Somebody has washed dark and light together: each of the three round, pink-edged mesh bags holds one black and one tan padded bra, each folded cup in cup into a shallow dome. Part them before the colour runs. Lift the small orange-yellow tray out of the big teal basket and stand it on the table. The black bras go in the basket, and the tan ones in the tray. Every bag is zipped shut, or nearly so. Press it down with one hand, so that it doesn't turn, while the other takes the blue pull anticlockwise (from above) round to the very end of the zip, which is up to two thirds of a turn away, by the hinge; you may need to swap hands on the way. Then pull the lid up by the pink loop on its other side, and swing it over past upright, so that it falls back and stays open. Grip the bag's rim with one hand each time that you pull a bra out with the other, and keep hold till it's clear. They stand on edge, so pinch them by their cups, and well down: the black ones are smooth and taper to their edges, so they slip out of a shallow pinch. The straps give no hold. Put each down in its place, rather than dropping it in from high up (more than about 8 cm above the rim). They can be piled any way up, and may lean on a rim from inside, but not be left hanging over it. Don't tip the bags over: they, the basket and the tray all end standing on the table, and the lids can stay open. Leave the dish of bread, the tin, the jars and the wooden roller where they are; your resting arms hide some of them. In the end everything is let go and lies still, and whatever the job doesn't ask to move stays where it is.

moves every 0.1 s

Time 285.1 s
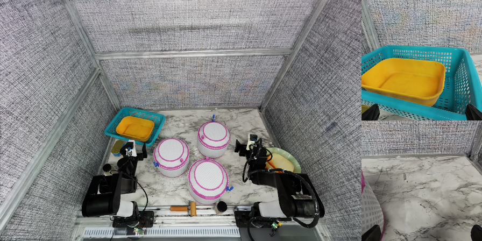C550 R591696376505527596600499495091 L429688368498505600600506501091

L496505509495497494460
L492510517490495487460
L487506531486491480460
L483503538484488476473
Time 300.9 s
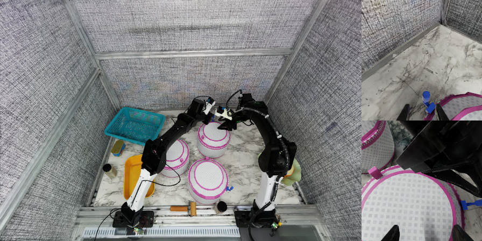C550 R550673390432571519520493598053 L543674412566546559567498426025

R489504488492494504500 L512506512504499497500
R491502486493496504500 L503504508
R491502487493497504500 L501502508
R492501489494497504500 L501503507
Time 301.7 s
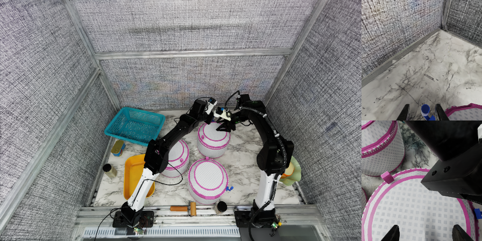C550 R548673386429569512516500599053 L545674415567543561568499427025

L500503501
L500502500
L500502500
hold
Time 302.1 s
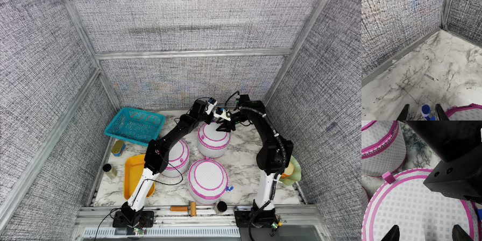C550 R548674386429569511516501599053 L545675415567543561568499427025

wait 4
R501512500502500499500 L501504499
R502523500503500499500 L503506498499500501500
R507537495499500495500 L505514500
R511537491496501492500 L506523503498500502500
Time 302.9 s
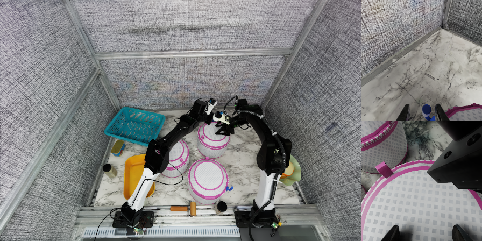C550 R548681385428569508515504599053 L546677415566543561568499427025

R519542487492502485500 L507526503
R528562481484503477500 L507524502
R537579471476503471500 L506512500500501501500
R545596462469504464500 L504509498
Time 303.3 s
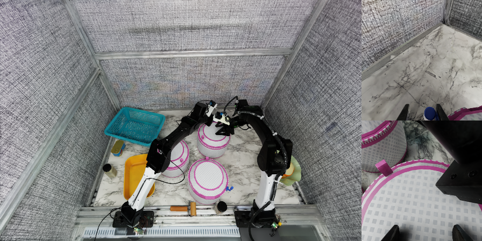C550 R548682385428569510514501599053 L547682417566544561568498427025

R552608453464503459500 L503509498
R560619446459503455500 L503509497
R564620445458504454500 L504509496499502502474
R567619444458504453500 L505509495499503502474
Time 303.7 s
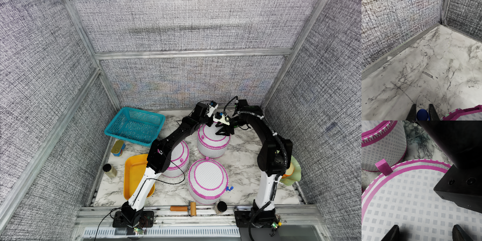C550 R548682385429569510514500599053 L548682416567544560567498426010

R567617444459504453500 L497511497499507503490
R566617444459504453500 L495512494499513502490
R566617445460504453500 L488513490499522503490
R566617446460504453500 L479514487498528503490
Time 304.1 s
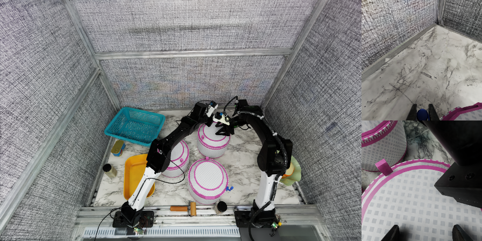C550 R548682385429570510514500599053 L548682415572543555562498421010

R566617448461504453500 L466515482498534504490
R567618450461505453500 L455517477497538505490
R565618450462504454500 L450516467496538506490
R565617451462504455500 L450516460495535507490
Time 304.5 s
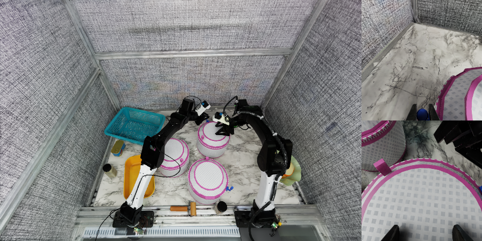C550 R548682385429570510514500599053 L537682413586541531534500406010

R564617452463504455500 L454516454495533507490
R563617453463504455500 L456515448496531507490
R562617454464504455500 L462514442496529507490
R562617455464504456500 L467513438496528507490
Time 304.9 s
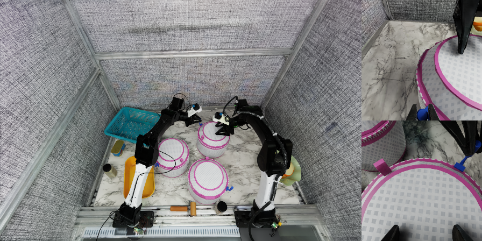C550 R548682385429570510514500599053 L525682405591542508509500400010

R560617455464504456500 L473513435496527507490
R559617455464504457500 L476511434497525506490
R558617455464503457500 L484511432497524506490
R557616455464503457500 L490510430497524506490
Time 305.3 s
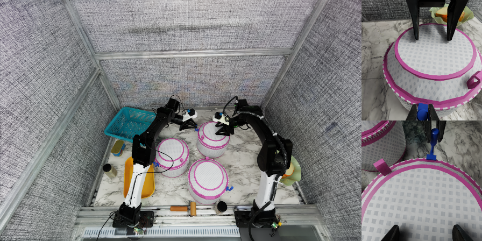C550 R548682385429570510514500599053 L518682392590542489488500401010

R555616454464503458500 L499509432498524506490
R555616454464503458500 L507508433499523506491
R555616453464503458500 L518507437499520505491
R554615453463503459500 L527507440500517505490
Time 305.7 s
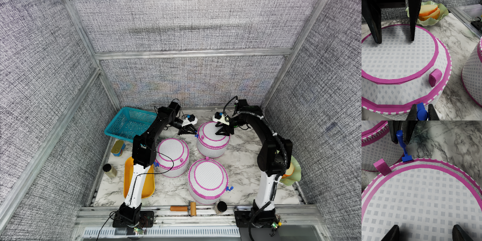C550 R548682385429570510514500599053 L518682380587543476474500403010

R554615452463503459500 L535506443501512504490
R553615451463502459500 L542506445501508504490
R552614450462502459500 L546506451501504503490
R552614450462502460500 L547505462501499502490
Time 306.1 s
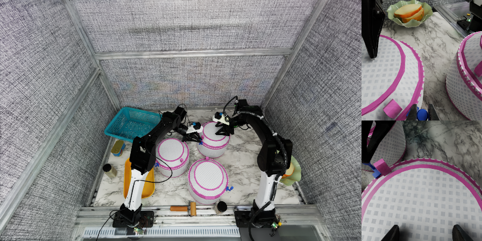C550 R548682385429570510514500599053 L525682365584546470466499406010

R552614449462502460500 L542505476500494501490
R551614448462502460500 L532506489500490502490
R549613449462502461500 L519506498499488502490
R546612450462502463500 L511507498499489503490
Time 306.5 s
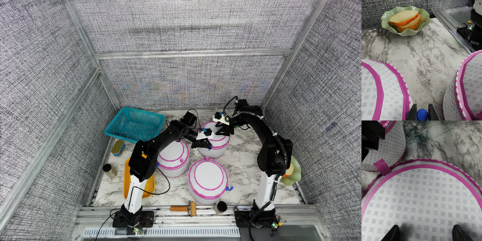C550 R548682385429570510514500599053 L537682357585545472469500405010

R533584465472503474500 L502507500499491503520
R521557480482503485500 L494507502499493504520
R514536486488503491500 L491507503498495504516
R506519493493502496500 L492500498498498502500
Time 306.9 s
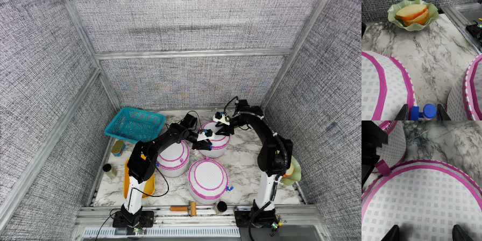C550 R548682385428569510514500599053 L537685359585547478475499403029

R503506493495501497500 L491492494497500502500
R501491494497501500500 L488487493496500502500
R501478496499501499500 L484472496497500501500
R501466500501501499500 L483458500499500499500
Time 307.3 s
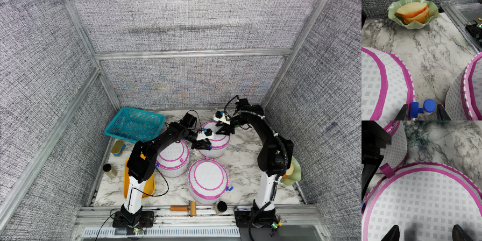C550 R548678385428568511515500599053 L536683360585549478477497403029

R501473501 L485460499
R501489497 L488471494
R502506494495501499500 L490482489
R502509495495501499500 L492484487498503499500
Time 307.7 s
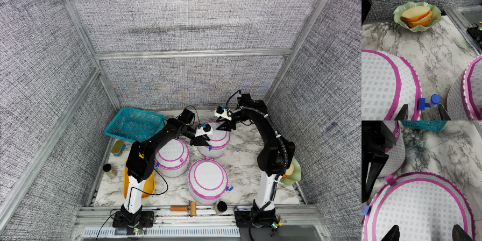C550 R548671386428568513515497599053 L534679362585549480478498402029

R501508496496501499500 L493483488499502498500
R502508496496501499500 L494483489499502498500
R501508497497501499500 L495483490500502498500
R501506498 L496487492
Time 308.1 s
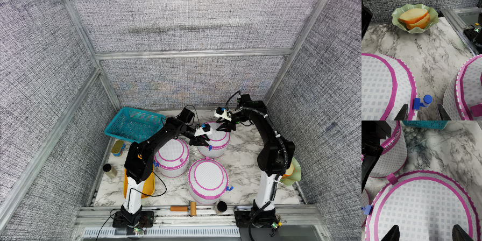C550 R548672385428568511515500599053 L533676360585548479477498403029

R501503499 L497494495
L499500498
L500503500
L500503501
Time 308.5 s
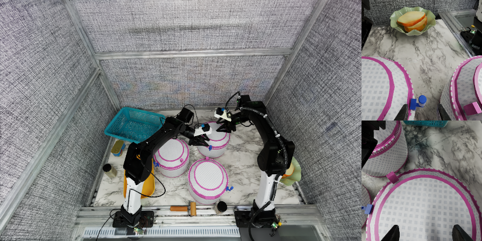C550 R548673385428569511516501599053 L532674359585548478476498403029

L500503501
R500498501 L500503501
R500498501 L501503501
R500498501 L501502501
R500498501 L501503501
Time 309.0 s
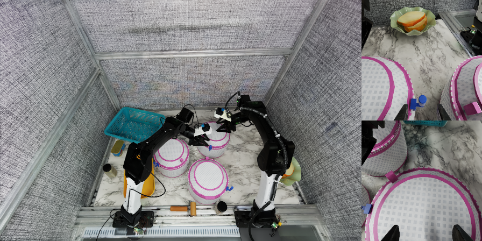C550 R548673385428569511516500599053 L532674359585548478476498403029

R500498500 L501502501
L501502501
L501502501
L501502501
L501502501
L501502501
L500502501
L500502501
R501496494502500499478 L497500500501499501523
R502495489504501499478 L493498499502497502523
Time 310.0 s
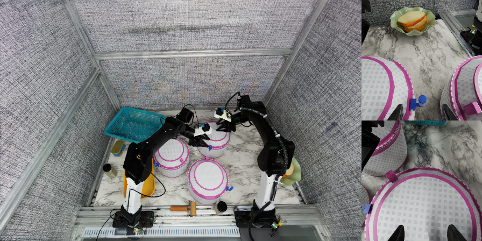C550 R548674384429569511516501599037 L532674359585548478476498403045

R504490474507502498488 L486495497503495503512
R504482464511503498500 L479492496505492504500
R504476451515503499500 L474483496507489505500
R502473444519502500500 L473476498509486505500
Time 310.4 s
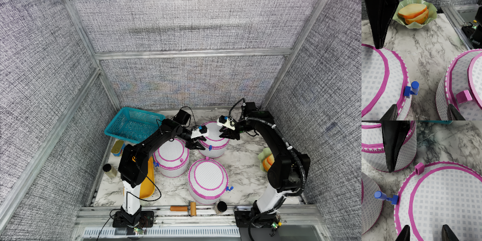C550 R550671369430569517518494598031 L527675357584552483482497402051

R498480446516501501500 L481480507507484507500
R495486453513499501500 L488488515504482509500
R488497473506497502500 L505498532499480511500
R484506486499496502500 L518502544496479512500
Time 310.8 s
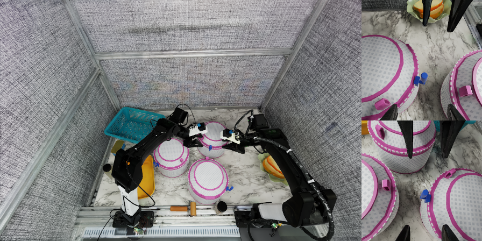C550 R549667351429566524516483597031 L524670362581558497497500400051

R480512502493495503500 L531503553496480510500
R478514510489494503500 L537514551495481509500
R478515517488495503500 L535519541494484508500
R479509519489495503500 L532516535496485506500
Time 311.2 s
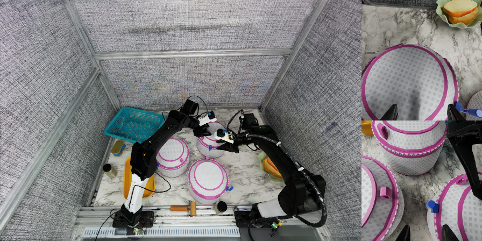C550 R543673354428568513511492599031 L537672379578562508512498401051

R482503516492496504500 L525510528498488504500
R483501514493497504500 L522505523500490502500
R488500507495498503500 L513504514500493502500
R491499503496498503500 L506505506500495503500
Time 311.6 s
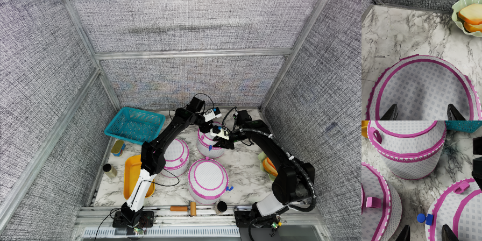C550 R540675358427568508509497600031 L543673386577563514519499402051

R494497501497499503500 L501506501499496503500
R495496501498499503500 L501504500500497502500
R495497501498499503500 L502503500
R495497501498499502500 L502503500
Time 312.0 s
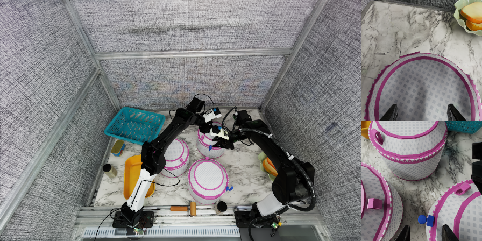C550 R539675358427568508508498600031 L542674386576564515521498402051

R496497502498499502500 L503502500
R497499501 L502501500
hold
L500498501
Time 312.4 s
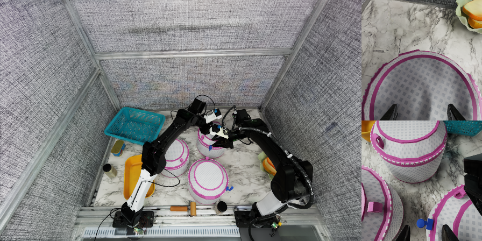C550 R538674358425566506508499600031 L543676386574565515522497403051

L500494502
L500493501
L500494500
L500494500
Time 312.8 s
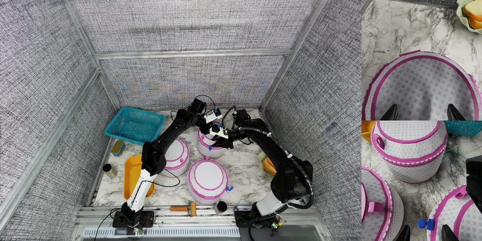C550 R538674358425566506508500600031 L543676386574565516522498403051

L499494500
L499494500
L499495499
L499495500
L499495499
L499495499
L499495499
L500496500
L500497500
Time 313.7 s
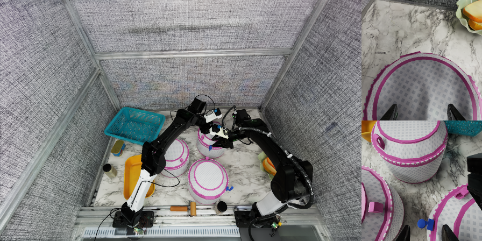C550 R538674358425566506508500600031 L543675386575564516522499403051

hold
hold
hold
hold
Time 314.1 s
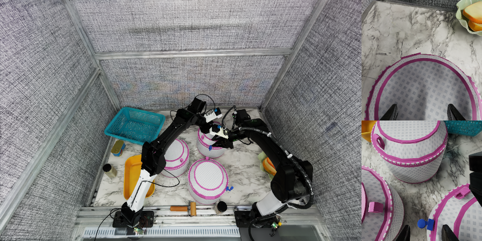C550 R538674358425566506508500600031 L543674386575564517522499403051

L500503499
L500504499
L500504499
L500504499
R499502501501501500500 L502515499499500502500
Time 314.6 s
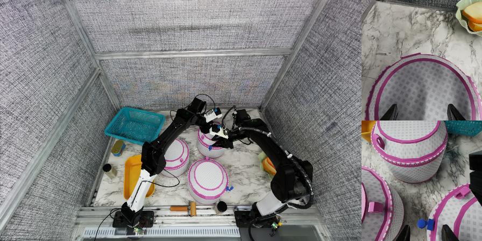C550 R538674358425566506508500600031 L543673386575564517522499403051

R497505502502502500500 L504526499499499503500
R495515502502503500500 L499543495495498507500
R493522501502504500500 L493552491492498511500
R494521501502504500500 L485559487489497516500
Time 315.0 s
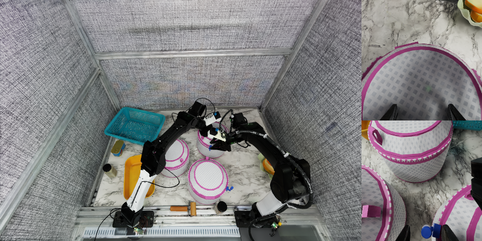C550 R536681357426567504509504600031 L543681385573567514522496403051

R495516502504503500500 L475581480482496524500
R498505504505503500500 L463603470475495532500
R500500503505502500500 L453624461469494539500
R501495503505502500500 L443640453464494545500
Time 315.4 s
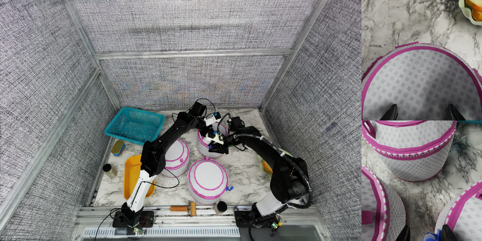C550 R535686356426567505510504599031 L543681385572567515523498403051

R502494502505501500500 L433655445459493550500
R502494501504501500470 L429655446459492550500
R502493500504501499470 L425657448458491551500
R508494498504502499489 L425656447457491551500
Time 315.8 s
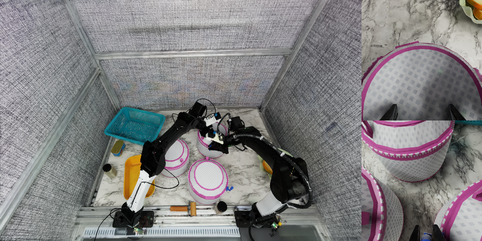C550 R535686357426567506510503599011 L543681385572568516523500403051

R513494495503502500491 L426656446457492551500
R522494494503504500491 L427656444456492551500
R529494492502505500491 L428656443456492551500
R537493494502507500491 L428656441456493551500
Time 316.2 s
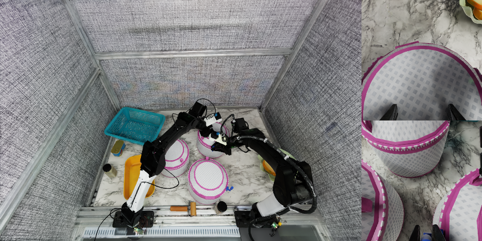C550 R540686356426567510515502599011 L543681385572568516523500403051

R541493497502509500491 L428656440455493551500
R543493503502511500491 L429656439455493551500
R544493507502512500491 L429655438455493551500
R543493513502512500491 L430655437454494551500
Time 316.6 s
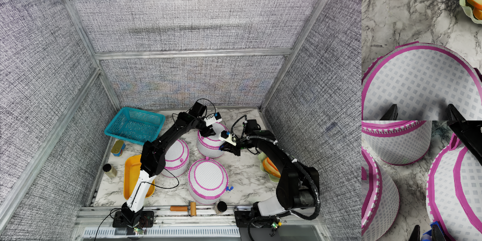C550 R553686357428567518526502597011 L543681385572568516523500403052

R541493517503513500491 L429655437454494550500
R538492523503512500491 L429655437454494550500
R535492526502511500491 L430655437454494550500
R532492529502509500491 L431655436454494550500
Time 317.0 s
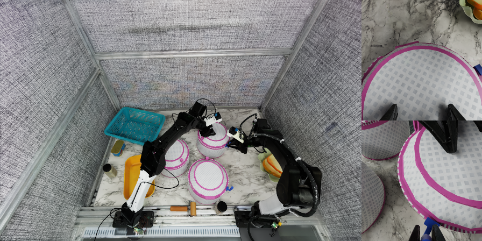C550 R564686364431567527537502593011 L543681385572568516523500403052

R529492532502508500491 L432654435454494550500
R523492530502507500491 L432654435453494550500
R519492529502506500491 L432654435453495550500
R513492521502504500491 L435653437455495548500
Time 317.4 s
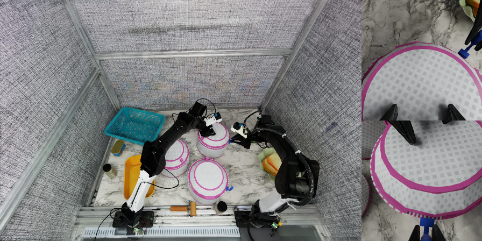C550 R570686371432567530542502591011 L543681385572568516522500403052

R510493517502504500491 L438653440456495546500
R504493506502503500521 L460617461468496532500
R501493499502503501521 L481582482480497519500
R500493497502503500517 L490556489486498512500
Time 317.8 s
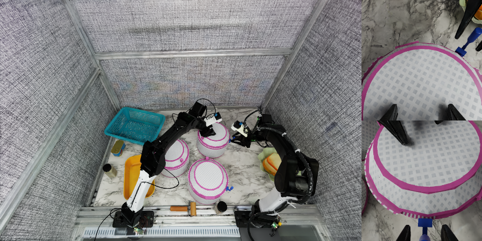C550 R570686372433567531543502590030 L543681385572568516522500403052

R500494494501502500500 L498532495491499505500
R503488493 L501514497494499502500
R505484492500501500500 L503497498496500499500
R509471494501501500500 L504483500499500498500
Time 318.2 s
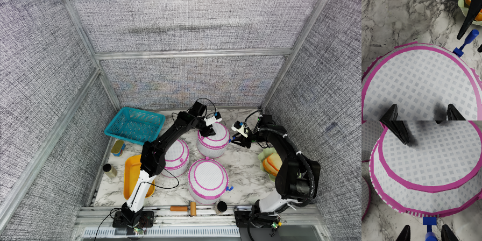C550 R570684370433567531544503590030 L543678385572567516523499403052

R512457497503501500500 L506472503502499496500
R511460500505500499500 L504487502
R506474497503500500500 L503508500496499501500
R501489493 L501522499494499503500
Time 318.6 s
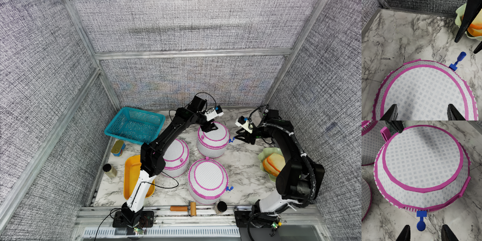C550 R573676371434567534546501589030 L544668385576562520523502403052

R501494494 L502521500495500503500
R501493496 L503520501496500503500
R501492497 L503520501496500502500
R500492498 L502519501497500502500
